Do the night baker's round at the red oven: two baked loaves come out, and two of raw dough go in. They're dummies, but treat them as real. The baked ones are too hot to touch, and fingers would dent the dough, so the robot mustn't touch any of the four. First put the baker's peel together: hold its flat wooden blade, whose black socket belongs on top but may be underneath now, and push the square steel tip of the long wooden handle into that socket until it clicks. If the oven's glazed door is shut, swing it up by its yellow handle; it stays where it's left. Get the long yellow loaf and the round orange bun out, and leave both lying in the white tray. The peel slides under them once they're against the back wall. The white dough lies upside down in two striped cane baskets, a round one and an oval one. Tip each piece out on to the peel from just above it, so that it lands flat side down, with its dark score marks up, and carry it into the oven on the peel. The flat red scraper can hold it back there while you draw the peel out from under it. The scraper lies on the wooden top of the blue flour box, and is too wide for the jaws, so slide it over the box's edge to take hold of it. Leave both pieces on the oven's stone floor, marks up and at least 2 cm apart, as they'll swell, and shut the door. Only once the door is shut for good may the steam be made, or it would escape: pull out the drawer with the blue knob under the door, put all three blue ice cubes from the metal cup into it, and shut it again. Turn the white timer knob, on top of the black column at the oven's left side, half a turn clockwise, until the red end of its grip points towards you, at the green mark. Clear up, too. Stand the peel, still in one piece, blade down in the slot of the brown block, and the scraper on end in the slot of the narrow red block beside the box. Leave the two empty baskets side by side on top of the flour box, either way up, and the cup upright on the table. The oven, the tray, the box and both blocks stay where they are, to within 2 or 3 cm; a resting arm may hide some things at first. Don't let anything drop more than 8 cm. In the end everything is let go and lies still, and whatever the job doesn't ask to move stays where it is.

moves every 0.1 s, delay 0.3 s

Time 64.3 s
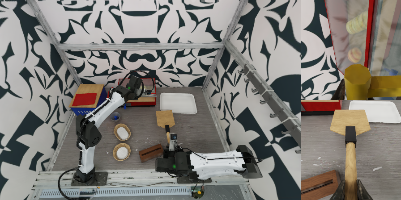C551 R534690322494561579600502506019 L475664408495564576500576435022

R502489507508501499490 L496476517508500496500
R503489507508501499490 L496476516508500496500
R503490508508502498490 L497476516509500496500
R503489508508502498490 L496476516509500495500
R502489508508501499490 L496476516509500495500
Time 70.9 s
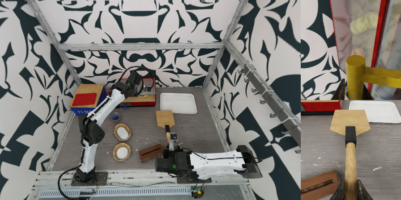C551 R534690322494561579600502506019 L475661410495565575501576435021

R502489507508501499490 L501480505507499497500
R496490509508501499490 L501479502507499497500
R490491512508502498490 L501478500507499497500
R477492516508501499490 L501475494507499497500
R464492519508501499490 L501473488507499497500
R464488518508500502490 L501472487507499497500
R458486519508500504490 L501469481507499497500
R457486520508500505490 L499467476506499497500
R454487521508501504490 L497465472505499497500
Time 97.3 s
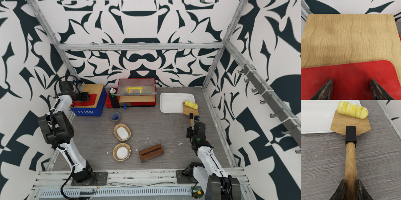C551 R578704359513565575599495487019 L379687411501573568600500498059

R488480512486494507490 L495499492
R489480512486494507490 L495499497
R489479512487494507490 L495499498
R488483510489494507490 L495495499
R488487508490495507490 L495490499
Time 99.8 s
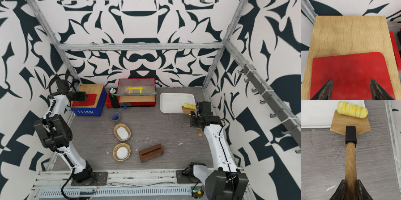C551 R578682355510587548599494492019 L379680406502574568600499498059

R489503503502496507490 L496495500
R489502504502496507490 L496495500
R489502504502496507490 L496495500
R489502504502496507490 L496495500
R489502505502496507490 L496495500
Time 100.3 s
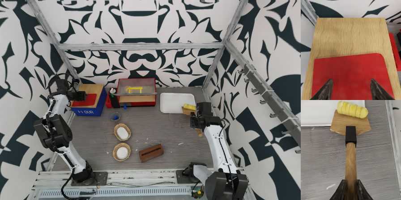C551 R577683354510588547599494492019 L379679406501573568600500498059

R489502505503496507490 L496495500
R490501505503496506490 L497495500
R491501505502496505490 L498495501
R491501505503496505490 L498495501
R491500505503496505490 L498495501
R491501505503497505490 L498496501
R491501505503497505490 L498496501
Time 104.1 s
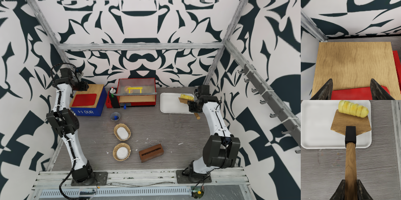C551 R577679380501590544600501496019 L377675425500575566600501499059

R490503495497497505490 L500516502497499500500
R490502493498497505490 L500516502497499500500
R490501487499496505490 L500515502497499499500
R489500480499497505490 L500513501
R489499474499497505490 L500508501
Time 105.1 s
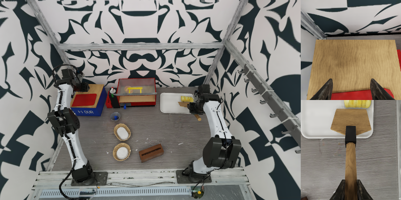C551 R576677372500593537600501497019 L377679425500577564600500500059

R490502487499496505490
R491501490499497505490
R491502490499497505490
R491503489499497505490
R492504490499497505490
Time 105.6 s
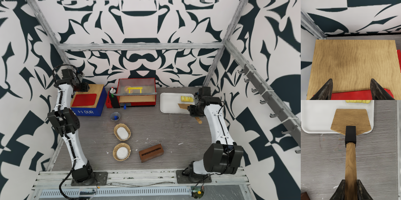C551 R575677367500593536600501498019 L377679425500577564600500500059

R492503493499498505490
R492503496499498505490
R492503497499498505490
R492503497499498505490
R492503498500498505490
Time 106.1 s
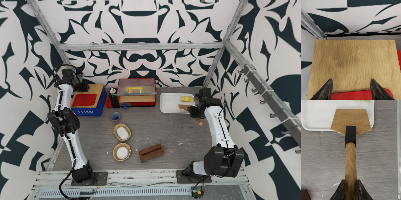C551 R575677365500593536600500498019 L377679425500577564600500500059

R492503498500498505490
R492503498500498505490
R492503498500498505490
R492502498500498505490
R492501499500498505490
R493500500500498504490
R494500500500498504490
R495500500500498503490
R495500500500498503490
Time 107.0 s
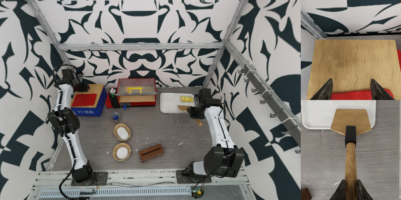C551 R575677364499594535600502498019 L377679425500577564600500500059

R495500500500498503490
R495500500500499503490
R495500500500499503490
R495500500500499503490
R495500500500499503490
R495500500500499503490
R496500500500499503490
R497500500
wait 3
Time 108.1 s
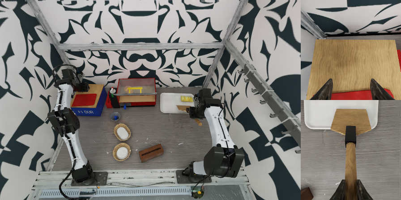C551 R574677364497594535600504499019 L377679425500577564600500500059

hold
hold
hold
hold
hold
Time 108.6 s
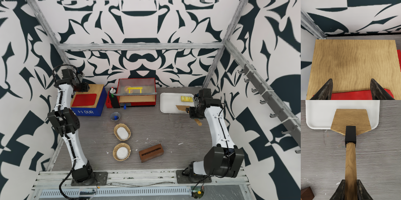C551 R573677364496594535600505500019 L377679425500577564600500500059

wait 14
R500501496502500500490 L500505500
R500502492504500500490 L500510500
R499503481509500499490 L500516501
R498502474514500499490 L500513503
R494501470519500499490 L500505505505500502500
R500500500500500500490 L500500500500500500500
R500500500500500500490 L500500500
R501501509
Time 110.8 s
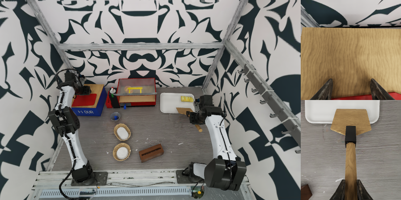C551 R573680355496591540600505499019 L378688424501580560600499500059

R500509497
R500499496
hold
hold
hold
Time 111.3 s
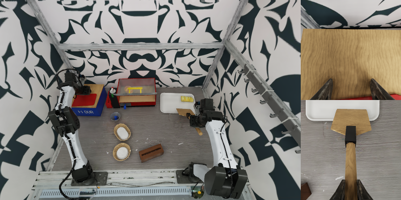C551 R573680353496591541600505499019 L378688425501580560600499500059

hold
hold
hold
R500499502
R500498502
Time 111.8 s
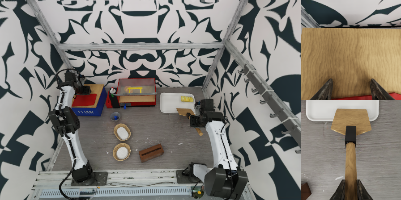C551 R573680353496591541600505499019 L378688424501580560600499500059

R500499502
hold
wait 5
R498500498503500500490
R497500496506500500490
R496499492510500500490
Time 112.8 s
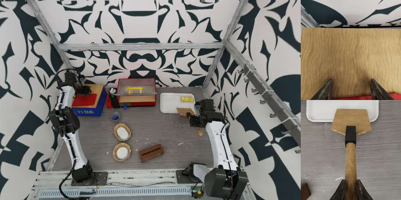C551 R573680353496591542600504499019 L378688424501580560600498500059

R495496492513500500490
R495495496511500500490
R496495501508500501490
R486499497508501501490
R475504488509501501490
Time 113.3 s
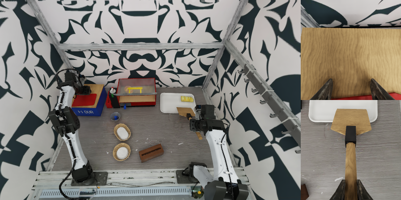C551 R572681349497586550600504500019 L378688424501580560600498500059

R475504485508501501490
R475500488508504500490
R474501493507506500490
R470503493507507499490
R470504494507509500490
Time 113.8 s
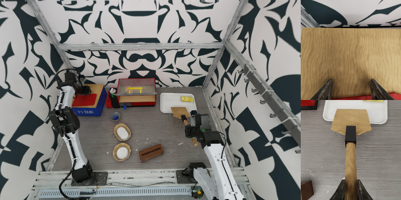C551 R563681343492581559600505507019 L378688424501580560600498500059

R473501497509512500490
R475499500510514500490
R474499502510514500490
R473499504510515499490
R472498505511514499490
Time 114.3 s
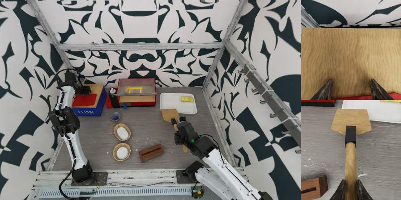C551 R546684336487578561599505514019 L378688424501580560600498500059

R470495506513513500490
R468490508514513502490
R466486510515512503490
R463484512516511504490
R462486511516509503490
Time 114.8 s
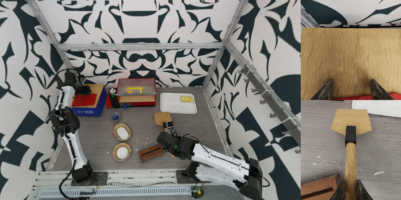C551 R531690332492578563599500512019 L378688424501580560600498500059

R463488510515508501490
R462487511515508501490
R461487511515507501490
R462488511515507500490
R462489511515506499490
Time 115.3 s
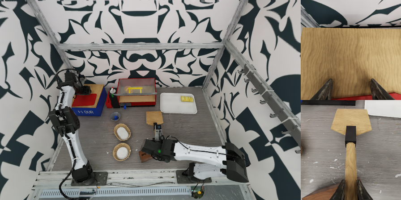C551 R514692331492573568600502509019 L378688424501580560600498500059

R462489512515505499490
R463489512515505499490
R463489512515505498490
R462490512515504497490
R464491512515504497490
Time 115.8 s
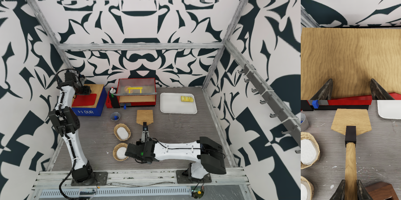C551 R496693331492569572600503508019 L378688424501580560600498500059

R479490510513504496490
R484489510513504496490
R487489510513504496490
R486490510513504495490
R489492509512503494490
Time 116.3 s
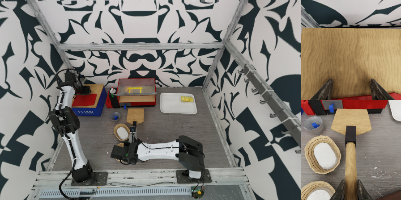C551 R479694332492565576600504507019 L378688424501580560600498500059

R493492508511503494490
R497491508511503494490
R498490508511503494490
R499491507511503493490
R499492507511503493490
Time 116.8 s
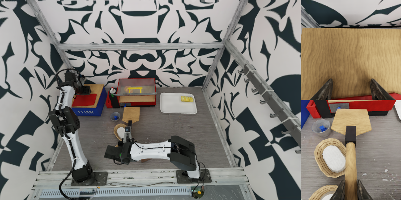C551 R472694333491562578600506507019 L378688424501580560600498500059

R499492507511503493490
R501492507511503493490
R504492506510503493490
R506491506510503493490
R507491505510503493490
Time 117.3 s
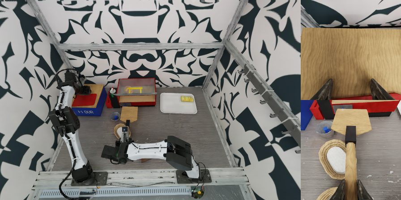C551 R468695334491561578600506507019 L378688424501580560600498500059

R507491505510503494490
R507492505510503494490
R507492506510503494490
R507492506510503494490
R507492506510503494490
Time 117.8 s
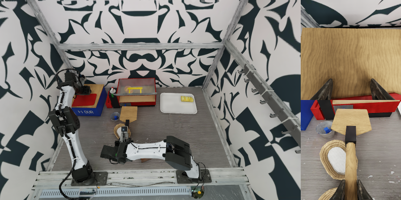C551 R467694334491561579600505507019 L378688424501580560600498500059

R507492506510503494490
R507492506510503494490
R507492505509503494490
R506492505508502496490
R505492505507502497490
R504493505506502498490
R504493504505502498490
R504494504505502499490
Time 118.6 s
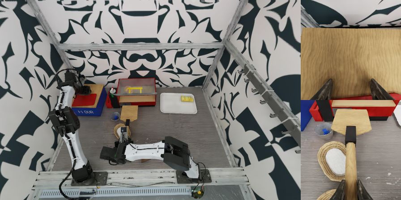C551 R468694334494558581600501506019 L378688424501580560600498500059

R503494504505501499490
R503495504505501499490
R503495504505501499490
R503495504505501499490
R503495504505501499490
R504495504505501499490
R503496503504501499490
R503498502
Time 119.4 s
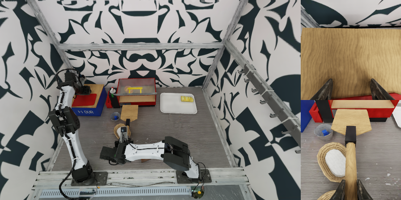C551 R468694335495557582600501506019 L378688424501580560600498500059

R503499501
R503499500
R503499500
R503499500
R503500501
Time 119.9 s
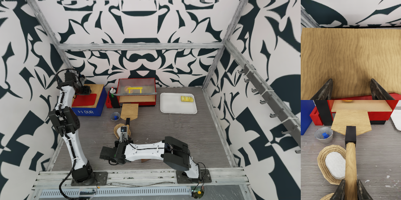C551 R468692335495555583600501505019 L378688424501580560600498500059

R503500501
R503500500
R503500500
R503500500
R503500500
R503500504 L500501500501500500500
R502501508 L501501500
R502500517500500499490 L501503498501500501500
R500500524499499499490 L502505496
R501500530 L502504489
R500500532 L502504483499500501500
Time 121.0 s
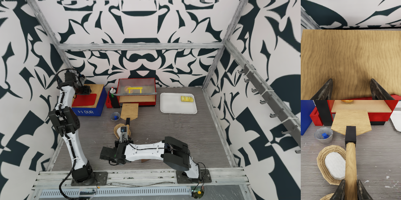C551 R468692336495554584600500506019 L377688425501579561600499500059

R497500528497497500490 L502505478
R494501524496496501490 L502505473496500500500
R493503515496496502490 L502505471495501500500
R492503509496496502490 L503505470495501500500
R492503503496496502490 L501505468495501500500
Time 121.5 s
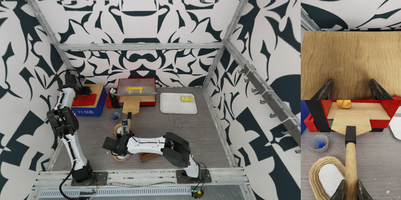C551 R470692347498552585600497504019 L378688424500576565600500500059

R493504501496496502490 L500505467494501500500
R493504500495497503490 L499506467494500500500
R493505500495497503490 L499506467494500501500
R494504499496498503490 L498507466494500501500
R494504500496498503490 L498507466493500501500
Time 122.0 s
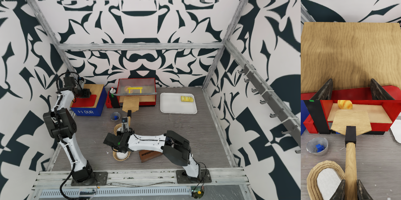C551 R469691350497552585600496505019 L379687419501576566600499499059

R494504500496498503490 L498507468494500501500
R495504500496498503490 L498508468494500501500
R494504500496498503490 L498508472494499500500
R494504500496498503490 L498507477494499500500
R494504500496498503490 L499507481494499500500
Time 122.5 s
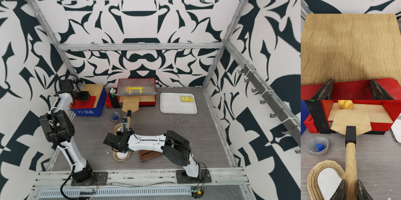C551 R469691350497553585600496506019 L379687412501575566600500499059

R494504500496498503490 L499507482494499500500
R494504500496498503490 L499501483494499500500
R495503500496498503490 L499495483494499500500
R496502501498499503490 L499494483494499500500
R498501501 L499490485494499500500
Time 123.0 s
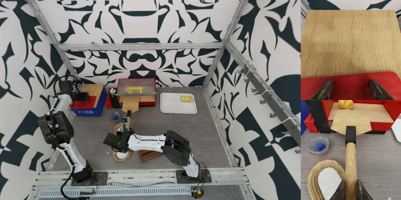C551 R469692350497554584600497506019 L379687410501575566600500499059

L498486488496499501500
L497483490497499501500
L497484492
L497485492
L497487493
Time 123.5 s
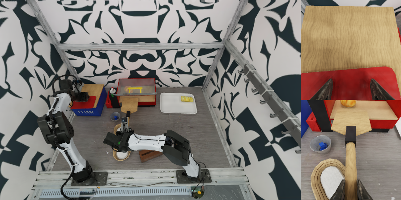C551 R468692350494555583600499507019 L380686408502578562600498499059

L497488493
L497489494
R500498500 L497492494
R500498500 L496495494
L497497494
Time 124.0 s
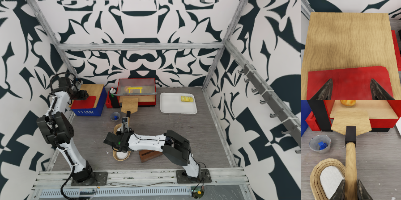C551 R468693350494555583600499507019 L380681408502578562600498499059

L496498494
L496498495
L496497495
R500498500 L496497495
L496497495
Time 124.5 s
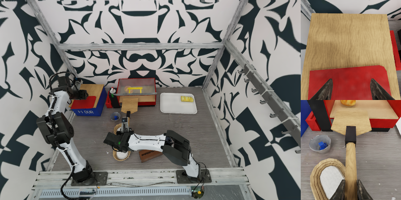C551 R468693350494555583600499507019 L380680408503579562600498499059

L496497495
L496497495
L496497496
L496497496
L496496496
R498500502 L496497499
R497501504499500500490 L496499502
R494505508498500500490 L496502509
R491508511497500501490 L497507515
R488509517 L498512519
R487513520 L499514520
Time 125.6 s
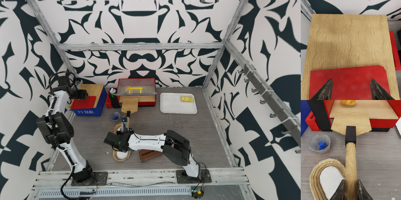C551 R468693351495556583600499507019 L380679408502578562600498499059

R488513528 L501511516
R489510533 L503508512
R489506538 L502504506
R489504540 L500502502
R488504540499497501490 L500502499
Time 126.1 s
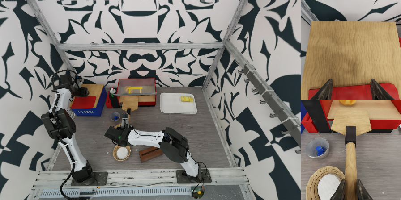C551 R467695358496558582600499506019 L378683416502578562600499499059

R487505539499497501490 L500503498
R487505539499497501490 L500503498
R487505539500497501490 L500503498
R487506538500497501490 L500503498
R487505537500497501490 L501503498
